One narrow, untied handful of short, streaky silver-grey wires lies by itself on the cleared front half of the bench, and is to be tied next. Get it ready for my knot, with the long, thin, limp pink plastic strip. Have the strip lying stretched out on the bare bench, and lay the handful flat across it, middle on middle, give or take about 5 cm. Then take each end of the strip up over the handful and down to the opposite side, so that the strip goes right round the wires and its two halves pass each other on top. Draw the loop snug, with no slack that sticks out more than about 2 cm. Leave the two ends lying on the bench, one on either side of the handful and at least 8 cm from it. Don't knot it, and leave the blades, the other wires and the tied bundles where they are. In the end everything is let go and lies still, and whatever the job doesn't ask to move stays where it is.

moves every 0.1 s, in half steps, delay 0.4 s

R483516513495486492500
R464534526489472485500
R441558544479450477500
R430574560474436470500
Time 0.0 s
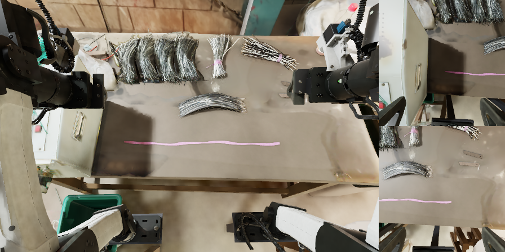C564 R568605322498588547600501503094 L440606319498589546600501503094

R421584571472422466500
R415588577474414466500
R409584580476406470500
R404578586480400475500
R406576586481398481500
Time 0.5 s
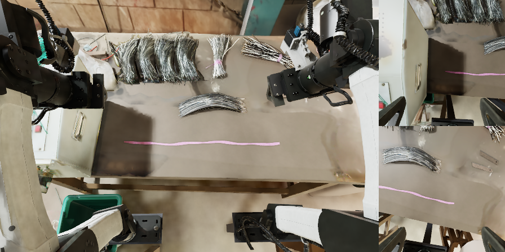C564 R555617329496595530594493534094 L440606319498589546600501503094

R407580578481398485500
R418578565483404489500
R424576553484410493500
R435572542488418495500
R442574536490424495500
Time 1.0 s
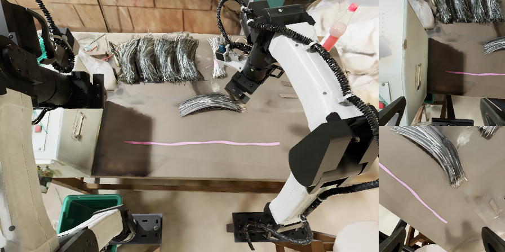C564 R535638346498600509556493583094 L440606319498589546600501503094

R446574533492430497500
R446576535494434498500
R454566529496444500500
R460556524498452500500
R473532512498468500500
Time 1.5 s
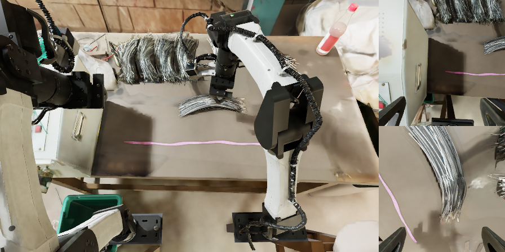C564 R523653356500600501514499599094 L440606319498589546600501503094

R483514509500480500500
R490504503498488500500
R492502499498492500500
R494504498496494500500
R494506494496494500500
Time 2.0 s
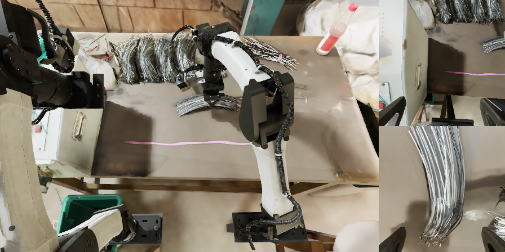C564 R516665361501600500485500599094 L440606319498589546600501503094

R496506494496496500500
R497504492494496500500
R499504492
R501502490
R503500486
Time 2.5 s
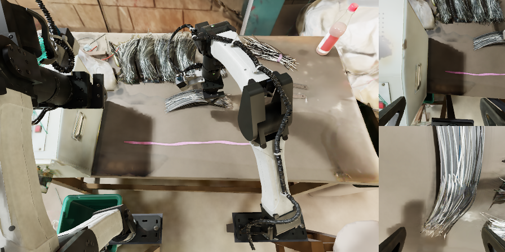C564 R516665362500600501482499598094 L440606319498589546600501503094

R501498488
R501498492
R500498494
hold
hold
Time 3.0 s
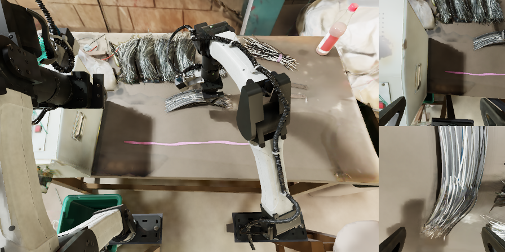C564 R515666362501600500481501598094 L440606319498589546600501503094

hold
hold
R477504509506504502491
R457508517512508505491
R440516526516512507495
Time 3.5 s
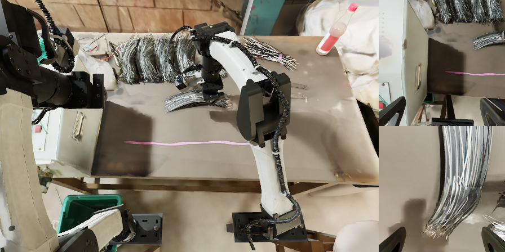C564 R516665361501600499481502598094 L440606319498589546600501503094

R432524536519514509500
R449536539514514507500
R465540540510514505500
R480544537504512502500
R486544531500510500500
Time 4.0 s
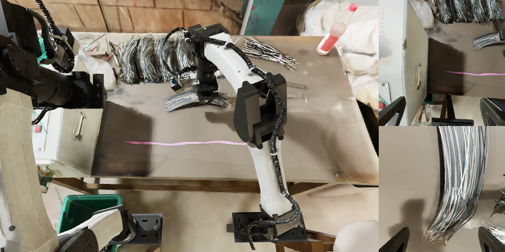C564 R509667360500600501481499598086 L440606319498589546600501503094

R488542523498508498500
R493540514496508498500
R498532502496508498500
R500526500498508498500
R500522502500506498500
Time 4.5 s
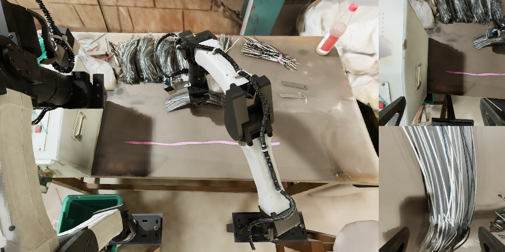C564 R505674364500600501483499599086 L440606319498589546600501503094

R498524502500506498500
R500528502500506498500
R500532502500506498500
R500532504500506498500
R497530508502506500500
R497526510504506500500
R497526510502506500500
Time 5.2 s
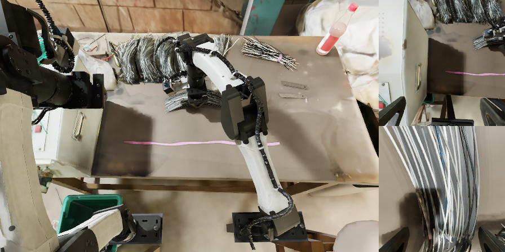C564 R504678364501600498484502599086 L440606319498589546600501503094

R497522510502506500500
R495520512504506500500
R495518512504506500500
R497514512504506500500
R497510508
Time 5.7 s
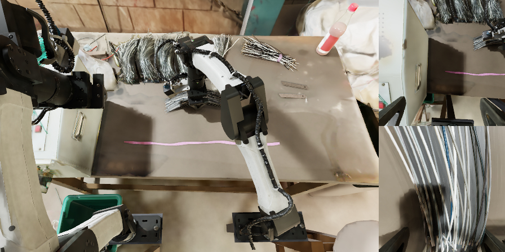C564 R505680364501600497484503599086 L440606319498589546600501503094

R500508506
R500508504
R500508504
R502508502
R502506502
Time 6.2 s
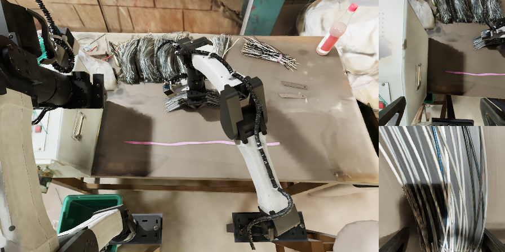C564 R504681365501600498486502599086 L440606319498589546600501503094

R502506500
R502506500
R502506500
R502506500
R502506500
R502506500
R502506500
R502506500
R502508500
R502508500
R502508500500500500460
R502508500500500500460
R502508494496500500460
R503504490496500500460
R505504492496500500460
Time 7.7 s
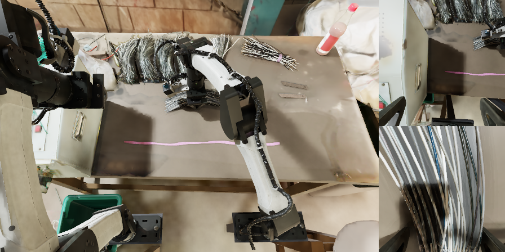C564 R504681366501600500487500599067 L440606319498589546600501503094

R505504492496500500460
R505504492496500500460
R505484488
R505462484496502500490
R505440480498504500490
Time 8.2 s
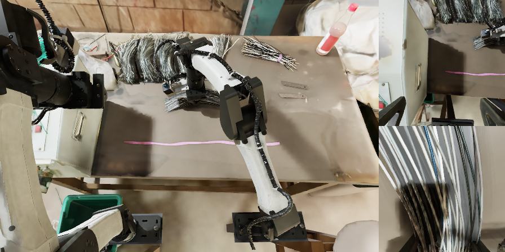C564 R504681366501600500487500599052 L440606319498589546600501503094

R506418474498506500490
R506406466498510500490
R507394460498512500490
R505396454502520502490
R508396444504530502490
R510398433506548504490
R506402438514566507490
R504410438518584507490
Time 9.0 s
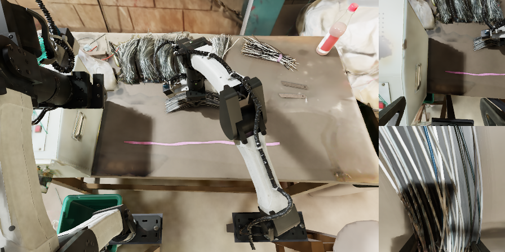C564 R504681363503600497492503600052 L440606319498589546600501503094

R502416436520596507490
R500420436520606507490
R500422436522612507490
R502426444522612507490
R501430446520610507490
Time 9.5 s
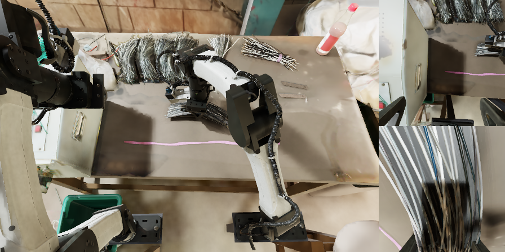C564 R508677346506599491530507595052 L440606319498589546600501503094

R501434460520598507490
R500436466518588507490
R499444478515572509490
R499452484515560509490
R499466488515548509490
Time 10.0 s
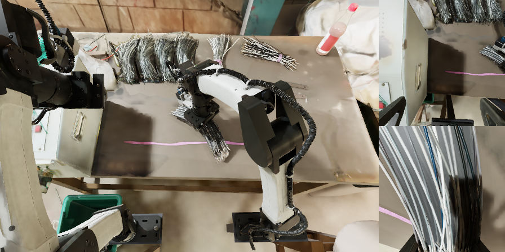C564 R510675332506600493581500559052 L440606319498589546600501503094

R499474490513540509490
R496474494513532509490
R494470500515528511490
R492460503515518511490
R492452503513512511490
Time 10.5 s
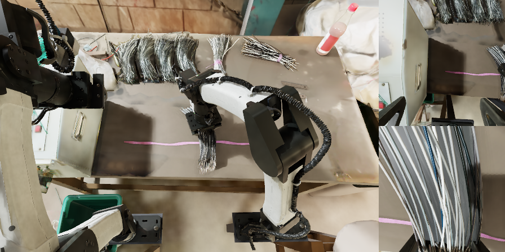C564 R512677327505600493596497529052 L440606319498589546600501503094

R492448503511508511490
R494448502509504509490
R496448500509502509490
R496448500509502509490
R496450500509502509490
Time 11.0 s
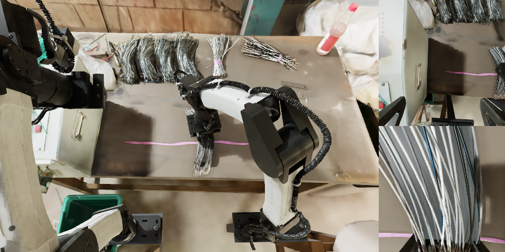C564 R512680327504600495599496517051 L440606319498589546600501503094

R496458500508500506490
R500472498
R502488494
R503496492
R503500492
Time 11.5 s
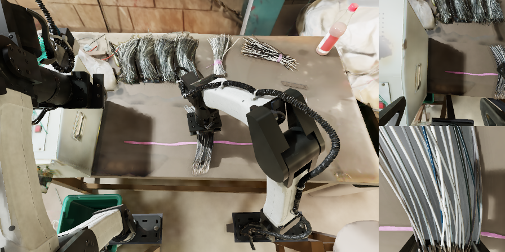C564 R511676328502600499599498515051 L440606319498589546600501503094

R502500496
hold
hold
hold
R500506500
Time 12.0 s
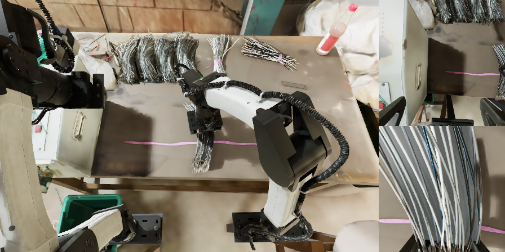C564 R511674327501600500599499515051 L440606319498589546600501503094

R500512500
R500522500
R498528504
R493530510
R489530517506500504490
R487524519506500504533
R489522517506500502533
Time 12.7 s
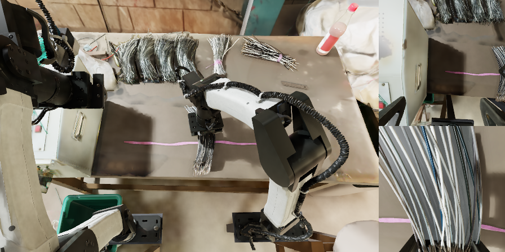C564 R512675325502600498599498515051 L440606319498589546600501503094

R491520515504500502527
R491520513
R493520512
R493520512
R495520510
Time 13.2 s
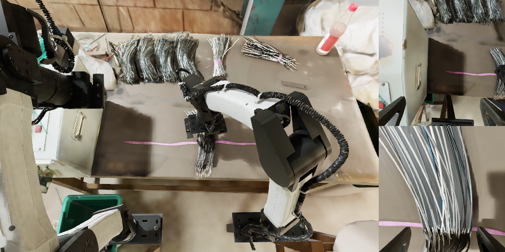C564 R512677325501600498599499515082 L440606319498589546600501503094

R498504506
R502484502
R504454500
R504430500
R506412502
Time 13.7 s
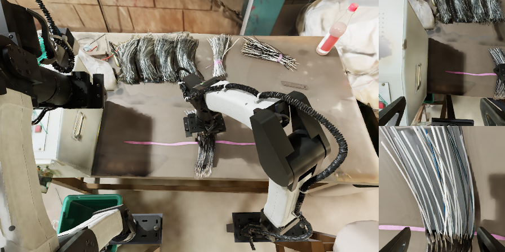C564 R511678327500600500599500515083 L440606319498589546600501503094

R508402503
R530404496502512500500
R551410491502526500500
R585418483500554500500
R611426481500576500500
